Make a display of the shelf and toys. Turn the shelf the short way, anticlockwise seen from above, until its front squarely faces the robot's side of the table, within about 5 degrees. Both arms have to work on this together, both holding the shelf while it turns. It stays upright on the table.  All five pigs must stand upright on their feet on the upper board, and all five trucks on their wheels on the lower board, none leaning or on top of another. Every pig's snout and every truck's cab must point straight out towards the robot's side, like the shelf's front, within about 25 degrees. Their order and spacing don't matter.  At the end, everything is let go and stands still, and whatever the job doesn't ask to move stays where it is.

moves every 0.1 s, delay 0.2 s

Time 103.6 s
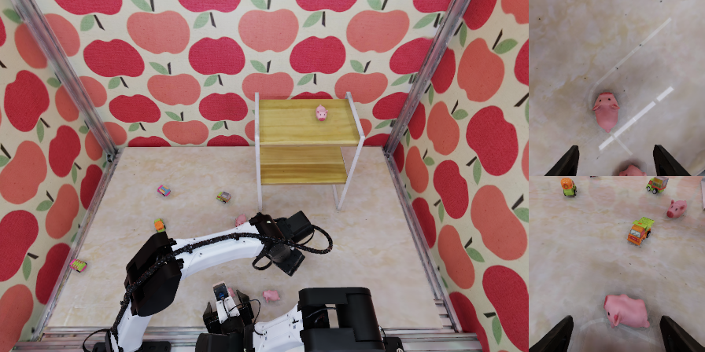C551 R474715310467551579592500539080 L519707335522596518576494436068

R502491504506503501500 L498503515508496502500
R502491504506503501500 L498501515508496502500
R502491504506503501500 L498499515508496501500
R502491504506503501500 L497499515508497501500
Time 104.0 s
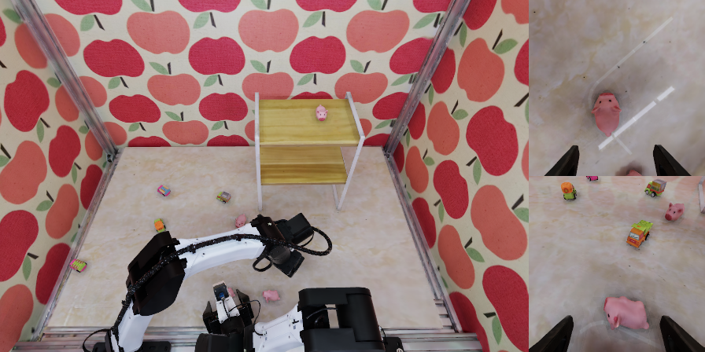C551 R474714311467550580592501538080 L518709335521596518577495436068

R502492504506503501500 L498498515509497501500
R502491504506503501500 L497499515508497502500
R502491504506503501500 L497499514508497502500
R502491504506503501500 L497498514508497502500
R502492504506503501500 L497499514508497502500
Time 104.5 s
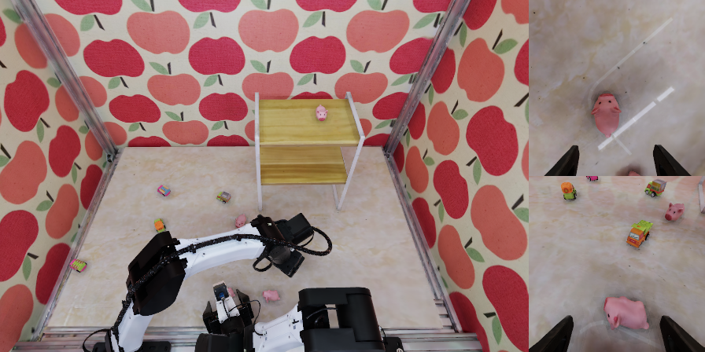C551 R474714311467550580592501538080 L519710335522596518577494436068

R502491504506503501500 L497498514508497502500
R502492503505502501500 L497498514508497502500
R501493503505502501500 L497499514508497502500
R501494503505502501500 L497499514508497502500
R501494503504502501500 L497498514508497502500
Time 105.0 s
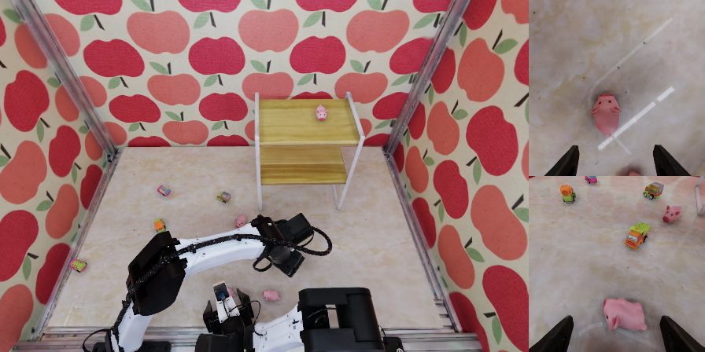C551 R474714311467549581593500538080 L519710335522596518577494436068

R502494502504502500500 L497498514508497502500
R502495502504502500500 L497499514508497502500
R502495502504502500500 L497499514508497502500
R502495503504502500500 L497498514508497502500
R502495503504502500500 L497498514508497502500
R502495503504502500500 L497499514508497502500
R502495503504502500500 L497499514508497502500
R502495503504502500500 L497498514508497502500
R502495502503502500500 L497498514508497502500
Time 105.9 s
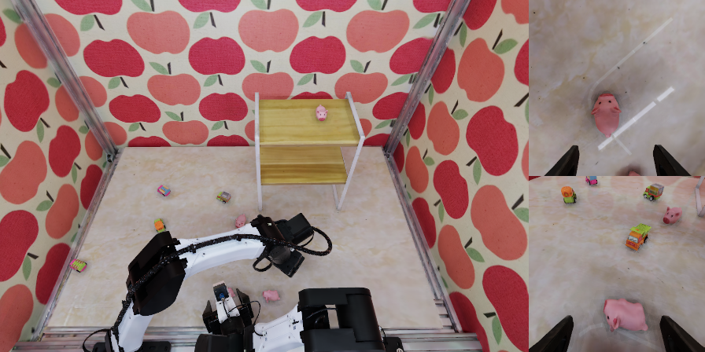C551 R474713311467548581593500537080 L519710335522596518577494436068

R501497501 L497499514508497502500
R500498501 L497498514508497502500
L497499514508497502500
L497498514508497502500
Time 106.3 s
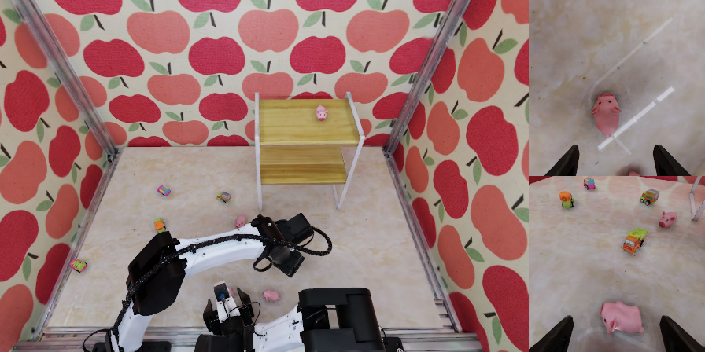C551 R474713311468546583593499536080 L519710335522596518577494436068

L497498514508497502500
L497499514508497502500
L497499514508497502500
L497499514508497502500
L497498514508497502500
L497498514508497502500
L497499513508497502500
L498499512507497501500
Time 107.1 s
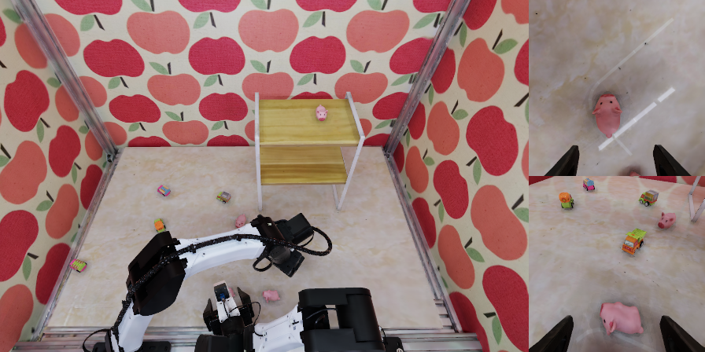C551 R475712312468545583593499536080 L518710335521596519577495437068

L498499512507497501500
L498499511506497501500
L497499511506497501500
L497499510506498502500
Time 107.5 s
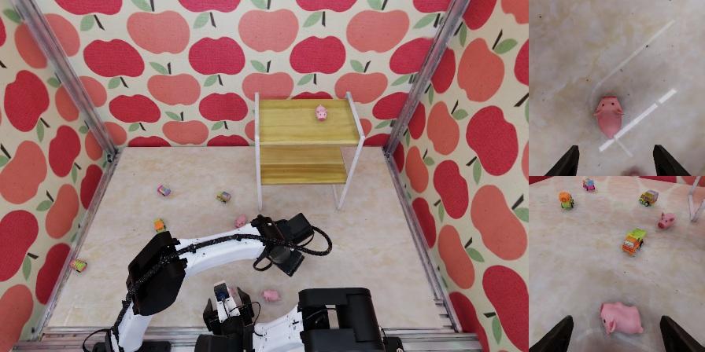C551 R474712312468546583593499536080 L518709336521596520577496437068

L497499510506498502500
L497499510506498502500
L497499510506498502500
L497499510506498502500
L497499509505498501500
L499500507504498500500
L499500504
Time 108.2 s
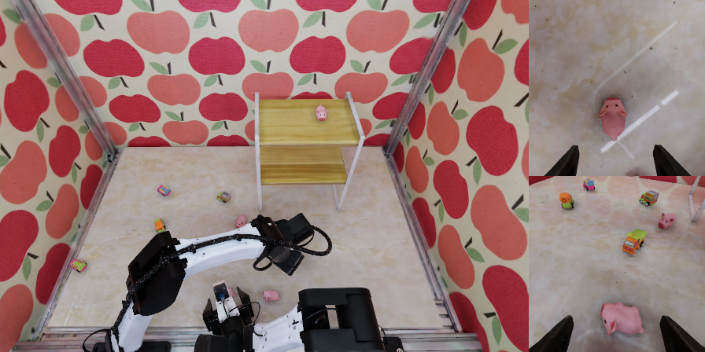C551 R474712312468546583593499536080 L518709337520595522578498437068

L499500503
L499500502
hold
hold
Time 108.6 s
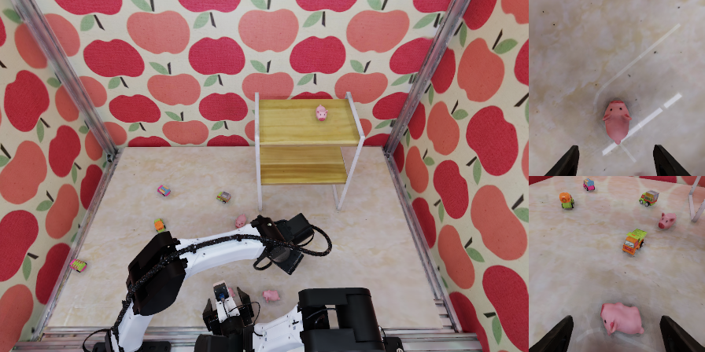C551 R474712312468546583593499536080 L518709338520595525578500438068

L503511504501499500495
L506522507500498500495
L507531508500498500491
L506535508500497500491
L505528507501498499491
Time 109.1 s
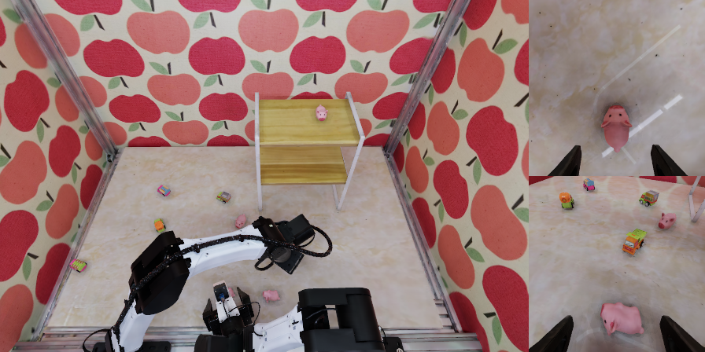C551 R474712312468546583593499536080 L519715339519595525579500438061

L505521508501498498495
L504511507
L503504506
L501501504501499499495
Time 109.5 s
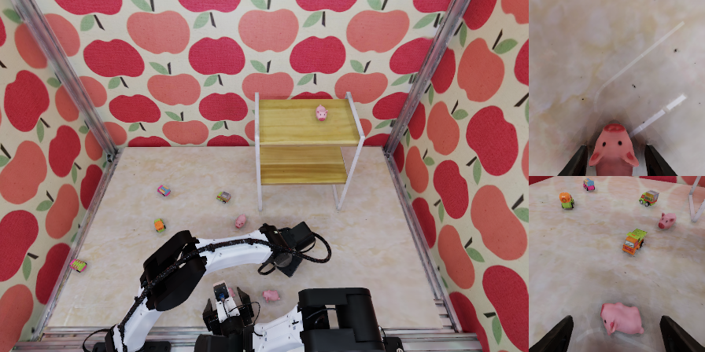C551 R474712312468546583593499536080 L520723340518595524579501439053

L500502503501499500495
L499502502500499500491
L498502502500499500491
L498502502500499500491
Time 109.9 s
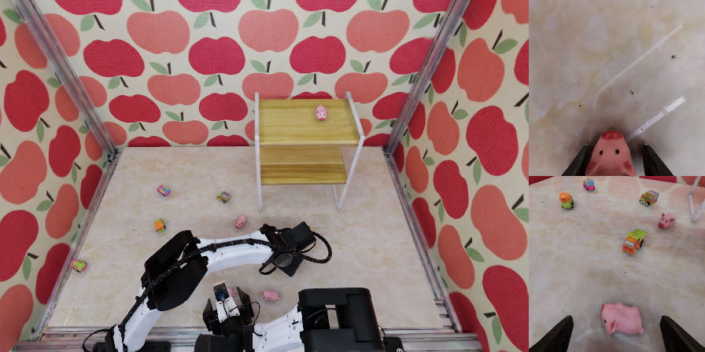C551 R474712312468546583593499536080 L521723340519595525579500439046

L499502502500499500491
L499502502500499500491
L499502502500499500491
L499501502500499500491
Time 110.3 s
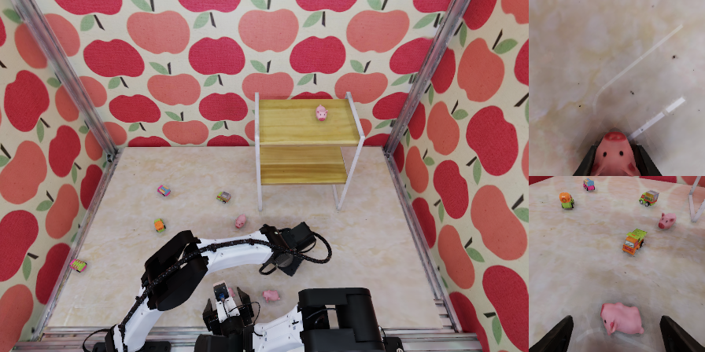C551 R474712312468546583593499536080 L521723340519595525579500439032

L499502502500499500491
L499501502500499500491
L499502502500499500491
L499501502500499500495
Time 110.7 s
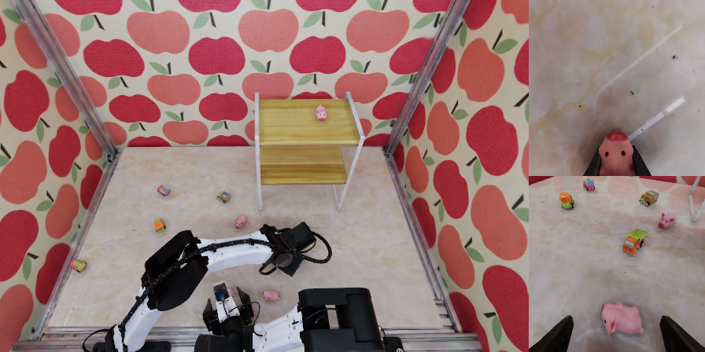C551 R474712312468546583593499536080 L521723340519595525579500439023

L499501502500499500495
L498502502500499500495
L498501502500499500506
L499491502500503500500
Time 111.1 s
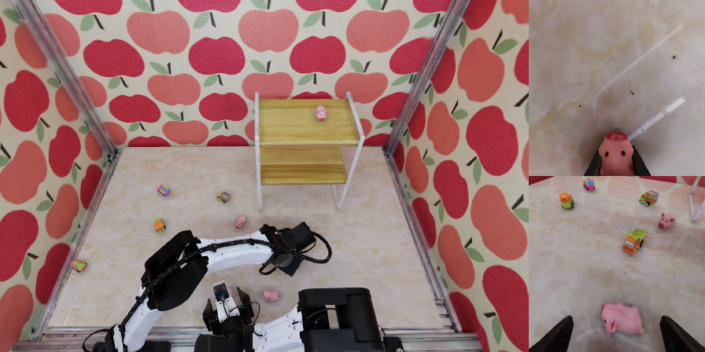C551 R474712312468546583593499536080 L521723340519595525579500439023

L499481501500506500500
L499476501500514500500
L499471501500521500500
L500466502500526498500
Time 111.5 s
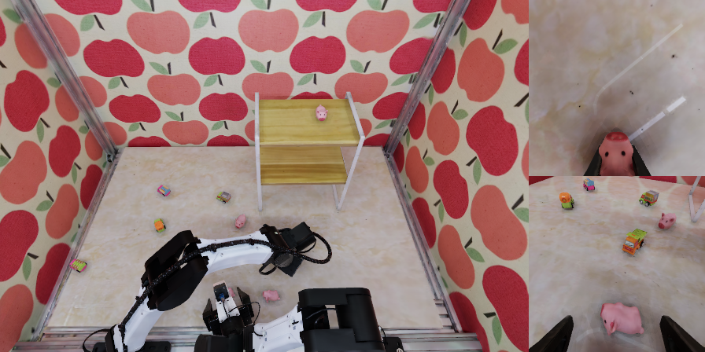C551 R474712312468546583593499536080 L520723340519595525577501436023

L501462502500529497500
L502458503500530495500
L502457503500531495500
L499460504500532495500
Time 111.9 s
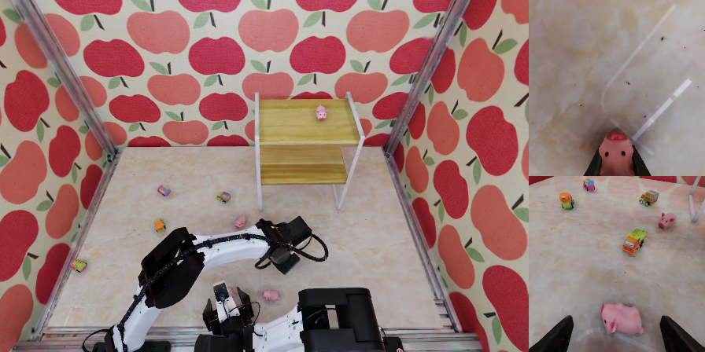C551 R474712312468546583593499536080 L518720341521596518560502420023

L497463503500532495500
L494466503500532495500
L493467503500532494500
L493468504500533493500
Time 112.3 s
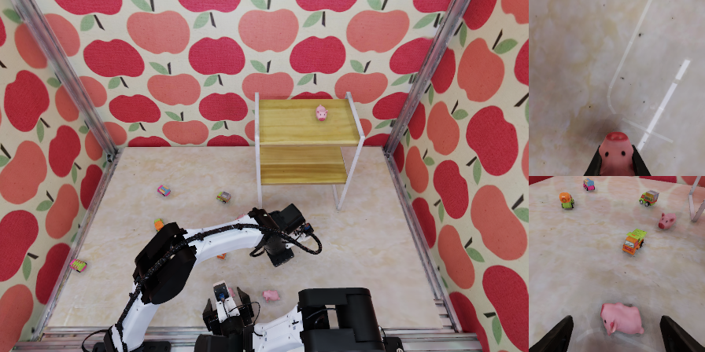C551 R474712312468546583593499536080 L516717343524596511540501408023

L494468504500533493500
L494470504500533493500
L494473503500533493500
L492481501499533494500
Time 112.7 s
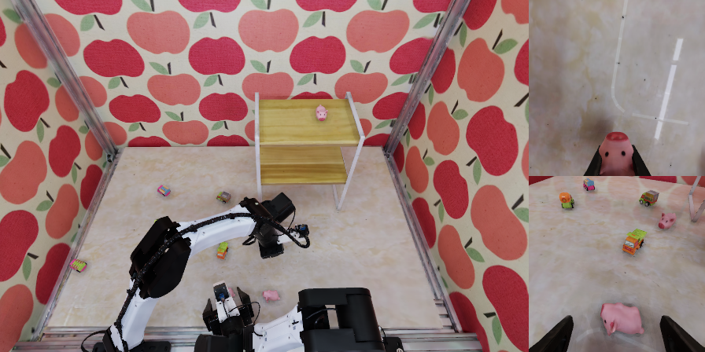C551 R474712312468546583593499536080 L511714346527596502510499400023

L491489499498533495500
L495497497497525496500
L498504494496517497500
L501507492496510497500
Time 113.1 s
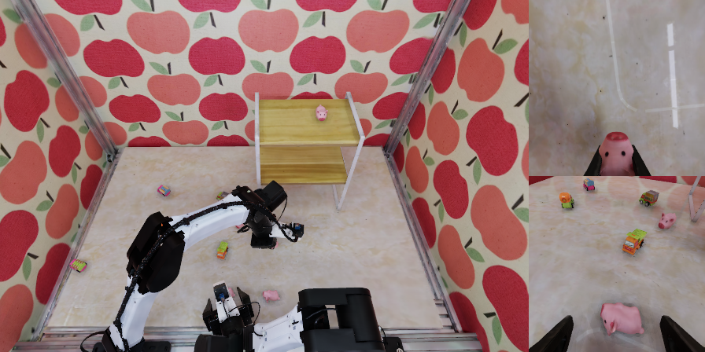C551 R474712312468546583593499536080 L508711349529596496483501401023

L502505493496506497500
L502506493496504497500
L502508494496503497500
L502510494496503497500
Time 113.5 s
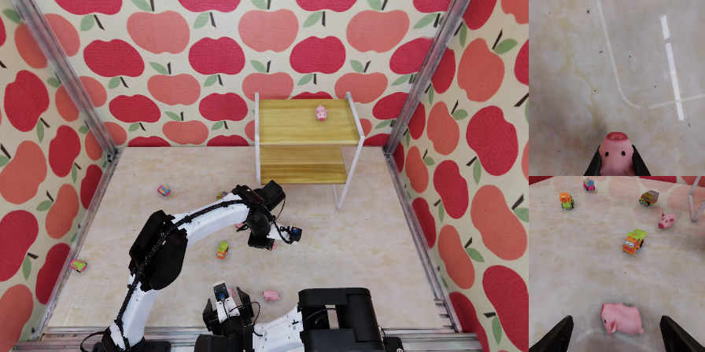C551 R474712312468546583593499536080 L508713349528596494477501403023

L503507494496502497500
L503503495496502496500
L504500495496502496500
L503499495496502496500
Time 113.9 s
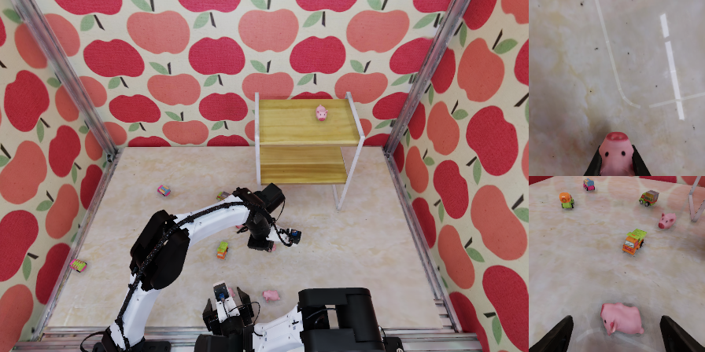C551 R474712312468546583593499536080 L507716348528596493476500403023

L503499495496502497500
L502499495496502497500
L502499495496502497500
L502499495496502497500
L502499495496502497500
L502499495496502497500
L502499495496501497500
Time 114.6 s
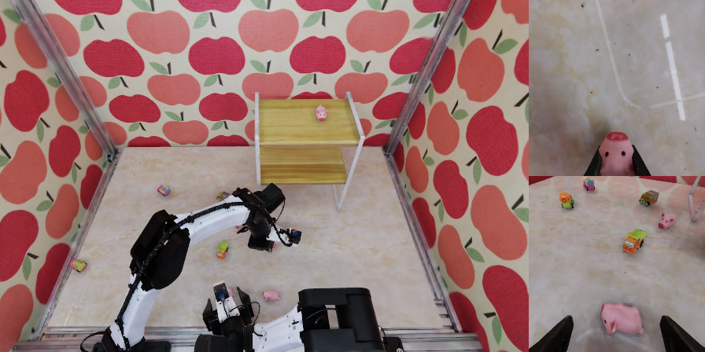C551 R474712312468546583593499536080 L508716348529596493475501403023

L501500497497501498500
L500500497
L500501498
L499500498
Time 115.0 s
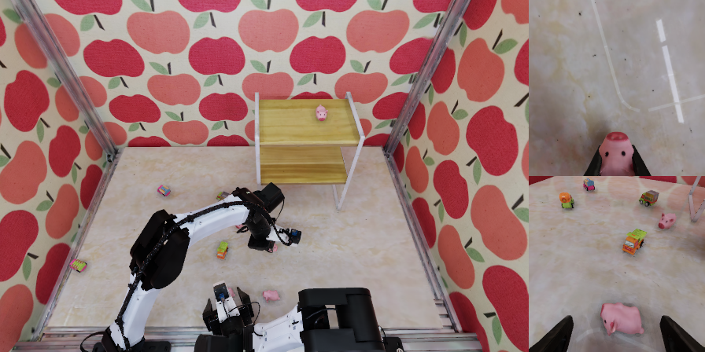C551 R474712312468546583593499536080 L508715348531595491474499403023

hold
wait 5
L499509499
L499518499
R501507504500506500495 L500522500
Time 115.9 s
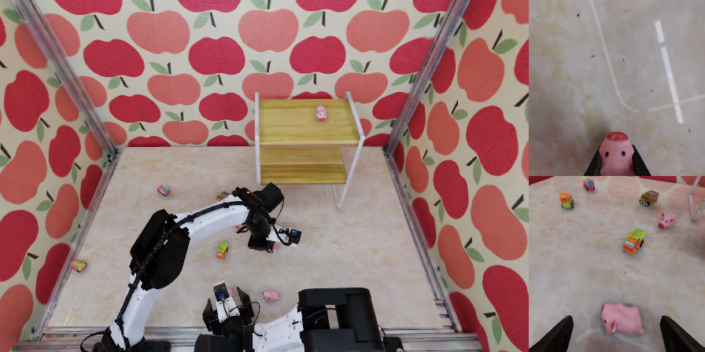C551 R474712312468546583593499536080 L508716347531594490474498403023

R501514509500512500495 L502522502
R501520512501513500491 L504514504
R505521513501512499491 L505505505502500498500
R508518514501508499492 L505500505502500498531
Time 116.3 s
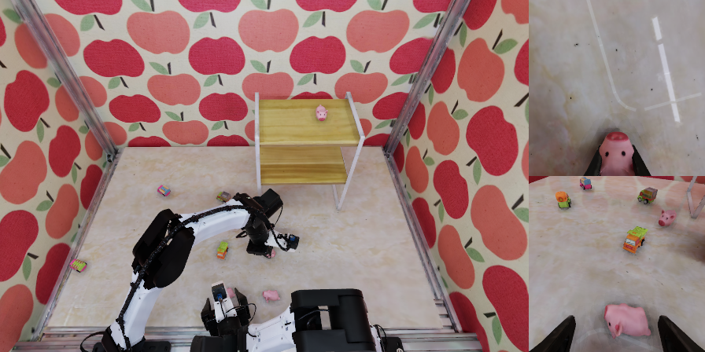C551 R472715312472546584595500531075 L507722346529595488474495404023

R506515514501505500500 L504501503502500499531
R504508510501503500500 L503501503502500499519
R502503506 L503501503
R502501503501501500495 L500486503501499499500
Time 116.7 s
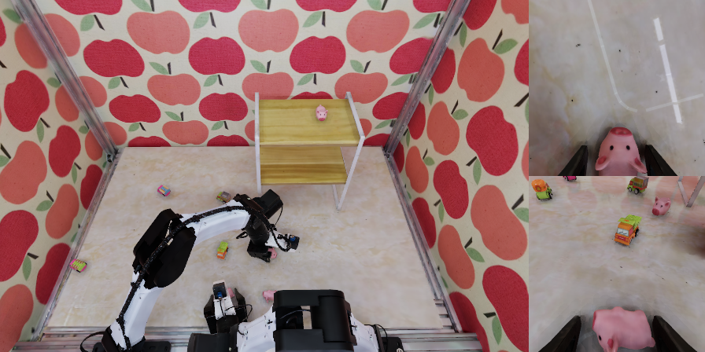C551 R473721316479546586597499524066 L507723346530595489474497403053

R503501503501501500495 L497471503
R503501503501501500491 L497467503
R503501502501501499491 L494457506501491500500
R503501502501501499491 L493448508501483500500
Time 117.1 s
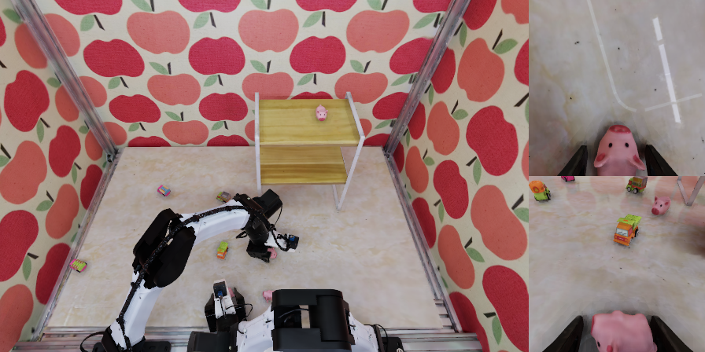C551 R473721316479546586597500524061 L506722346529595487475495403053

R503501503501501499491 L485446510501477500500
R504501503501501499491 L478448513501473501500
R503501502501501499491 L470458515501471502500
R503501502501501499491 L463469514500470504500
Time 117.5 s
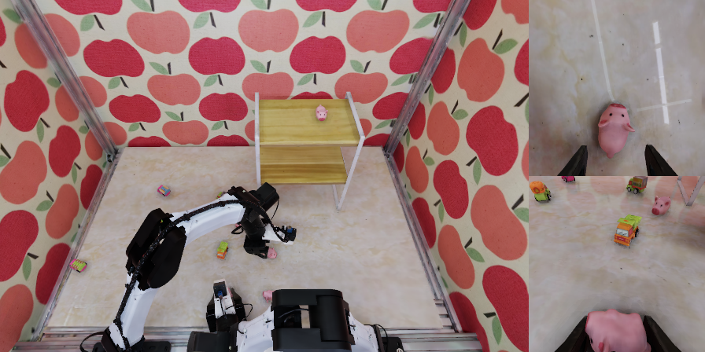C551 R473721316479546586597500524046 L503712347530595489490491401053

R503501502501501499491 L459479512499470505500
R503501502501501499491 L459482512499470506500
R504486502499500498495 L460483513500470505500
R503472502496499497495 L461482514501471505500
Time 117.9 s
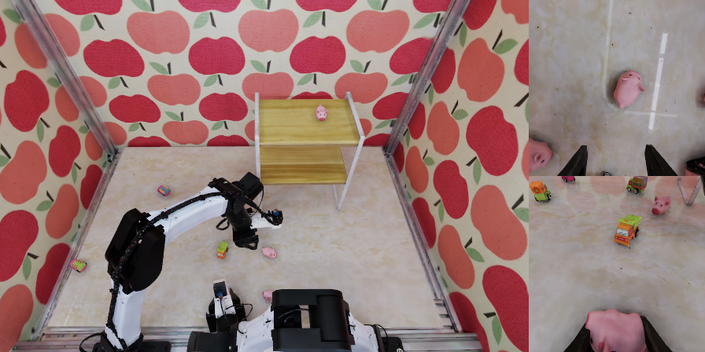C551 R473721316479546587597500524039 L491707350529596493519487403053

R514463506491496494495 L462483513501472505505
R521458509486494494506 L464484514502474505505
R524469508485493492500 L471485511502479504500
R535490506483491488500 L472486509502480504500
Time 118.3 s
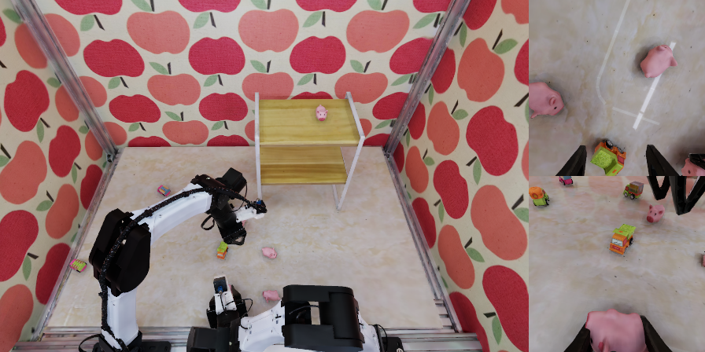C551 R475714318480548585597499523039 L481706353526596496541485410056

R542507504481489484500 L471485509502479504500
R543511503481489485500 L472485509502480504500
R541507504481488487500 L470485510502480504500
R539506502480487489500 L469486510502479505500
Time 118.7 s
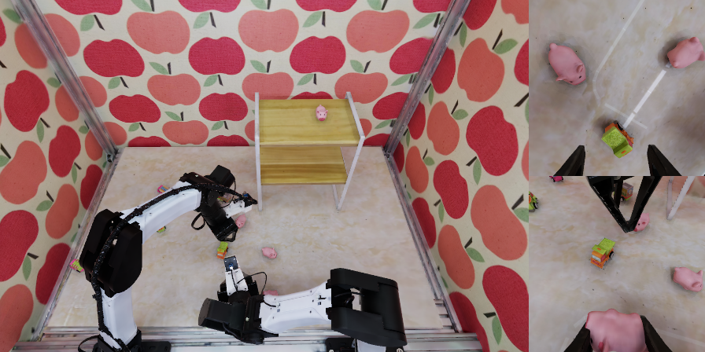C551 R484706323481560578596496526039 L473705355524597498558484420057

R537508500481487490500 L471487508502481505500
R538508500480487490500 L470486508502480505500
R538509499479485490500 L469486508501479505500
R535508498480486490500 L470486507501481505500
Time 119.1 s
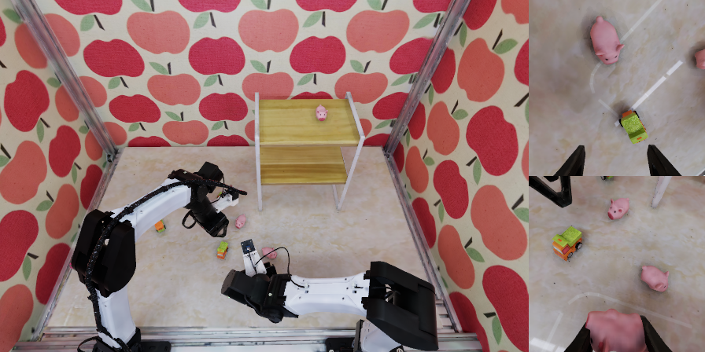C551 R498706329484573566594491532039 L465705358521598500574484434057

R537508497480485491500 L469486508501480505500
R537509495479484491500 L468486508501479506500
R534507496480485492500 L470485507502481505500
R534505495480485493500 L469484508502480506505
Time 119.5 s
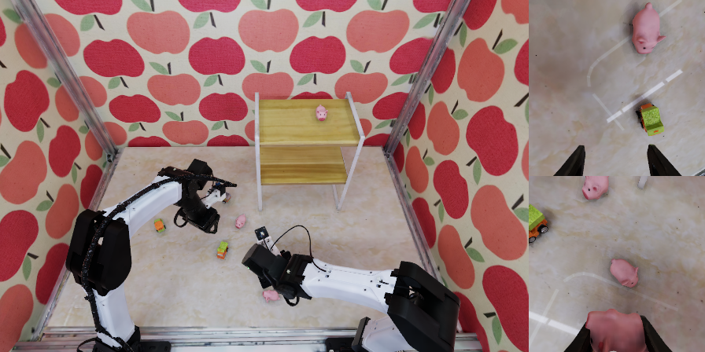C551 R509706334488583554592488538039 L458705360519598500584484448057

R532502496479484494500 L469483509502480506505
R527497499482485496500 L471484508502481506500
R526495500482485497500 L470483510502480506500
R528498499480484496500 L469482511503480506500
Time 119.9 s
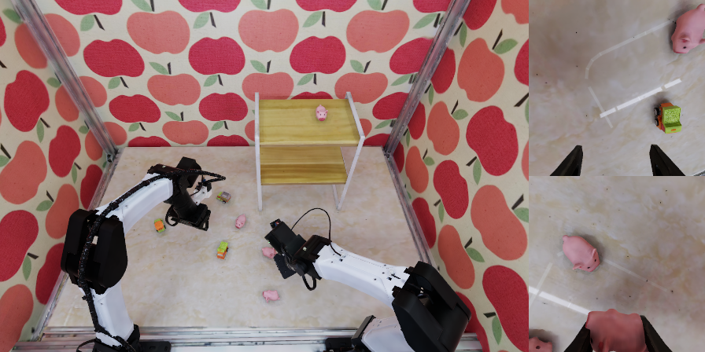C551 R524708337495592539589486544039 L449704361515599500592486464062

R527500498480485496500 L471482512503481506500
R529501498480485496500 L470483512502480506500
R530500497479484496500 L469484511502480506500
R528499497481486497500 L471486510501481506500
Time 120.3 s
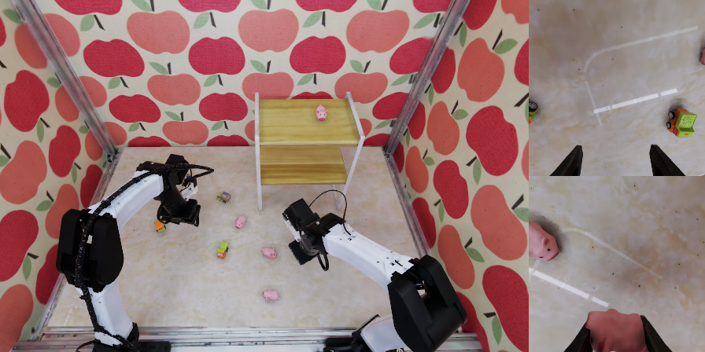C551 R537707343502597523584486553039 L441703364513599500598487484062

R529499498480486497500 L469489509500480507500
R530500497479486497500 L468490510499480507500
R528500497480487498500 L470492509499481507500
R530504496480488498500 L467495509498479507500
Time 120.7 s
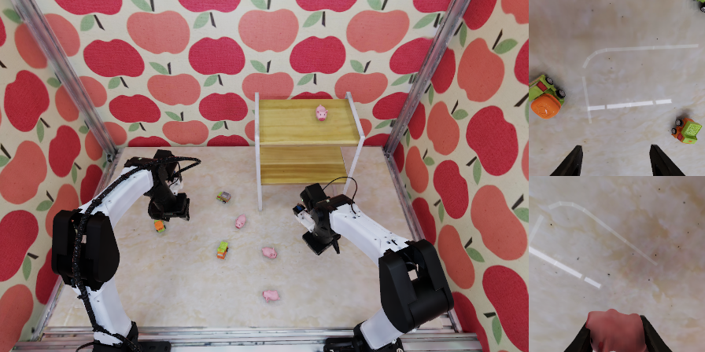C551 R548707348509599508579488560039 L433700366511599502599489502062

R530507495480488497500 L466496508497478508500
R524507493482489498500 L470496508498481507500
R513513490487491500500 L469499507498481508500
R503515487491493502500 L471500505497482508500
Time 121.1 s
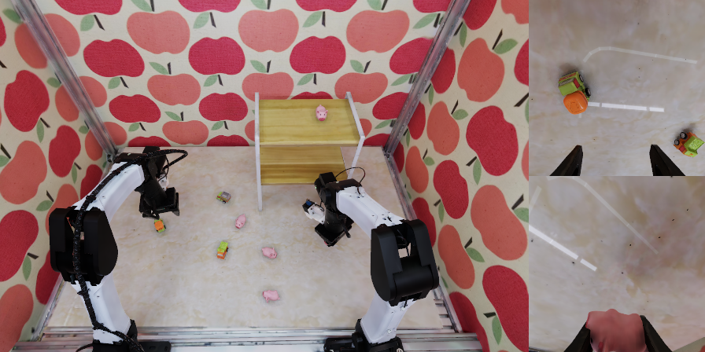C551 R559710352514599494574493567039 L424700369508600501597492522062

R498517488494495503500 L472501506497482507500
R498515487494497504500 L478499505498487507500
R497511487494498504500 L484502503499491506500
R497506488495498504500 L489504502500494506500
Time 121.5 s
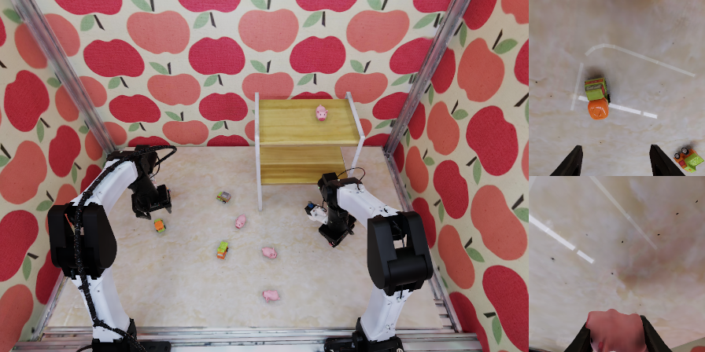C551 R561713352516598492571494570039 L419702370506600499593494535062

R496505488495498504500 L491506502500496506500
R496505487494499504500 L491508501500497506500
R497505486494499504500 L491511501500497506500
R497505486494499504500 L490511501500497506500
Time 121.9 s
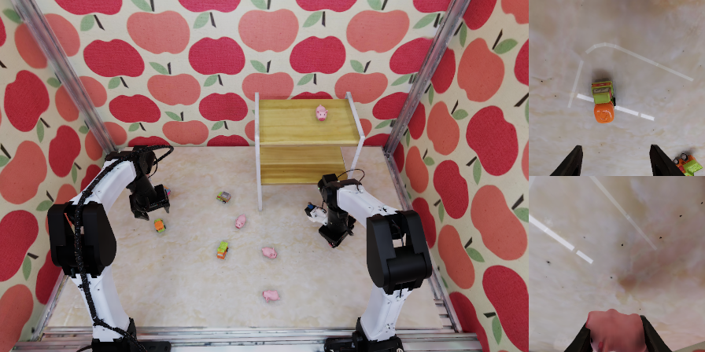C551 R561714353516598492571494570039 L417703371506600498592495540062

R497504486494499504500 L490511501500497505500
R496504486494499504500 L490508502500497505500
R496504486494499504500 L491505501500497505500
R496504486494499504500 L492503501500498505500
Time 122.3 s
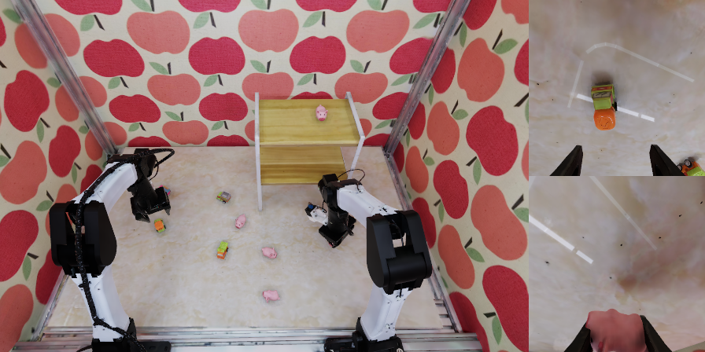C551 R561714353516598492571494570039 L417706370505600498591496540062

R496504486494499504500 L493502500499498505500
R496504486494499504500 L493501500499498505500
R497504486494499503500 L493501500499498505500
R497503488495499503500 L493500500500498505500
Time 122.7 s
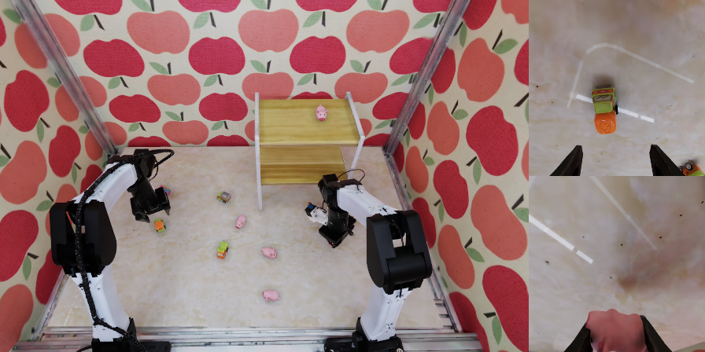C551 R561714352516598492571495570039 L416707371505600498591496541062

R497501492497499502500 L493499501500498505500
R498500494 L493500501500498505500
R498500495 L493500500500498505500
R498500495 L493500500500498505500
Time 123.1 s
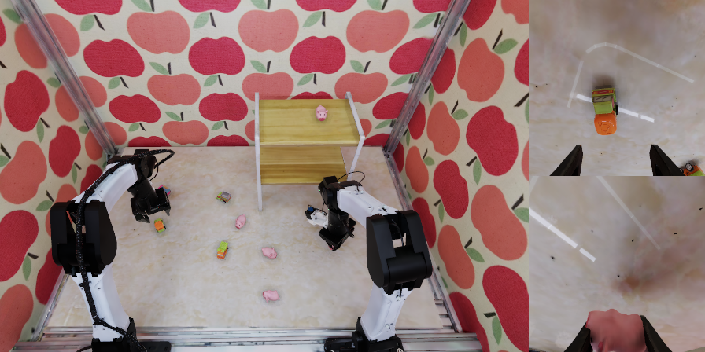C551 R561715350515598489570497571039 L416707371505600498591496541062

R498499496 L493499500500498505500
R498499496 L493499500500498505500
R498499496 L493500500500498505500
R498499496 L493500500500498505500
R498499496 L493500500500498505500
R498499496 L493499499500498505500
R498499496 L493500499499498505500
R498499496 L493499499499498505500
R499499497 L494499499500499504500
R499499498 L495499500500499504500
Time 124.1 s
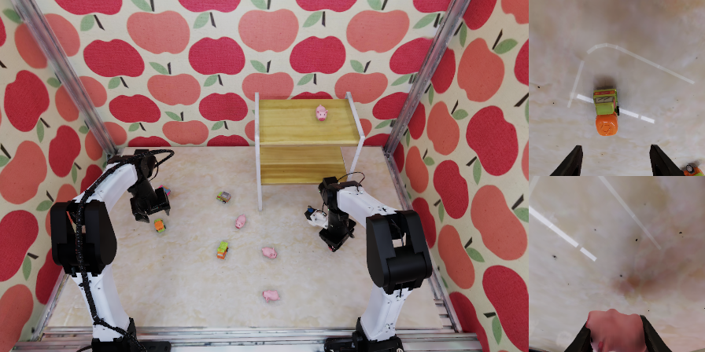C551 R561715350514598488570498571039 L416707371504600498591497542062

L495499500500499504500
L495499500500499504500
L495499500500499504500
L495499500500499504500
L496499500500499503500
L496499500500499503500
L496499500500499503500
L496499500500499503500
L496499500500499503500
L496499500500499503500
L497499500
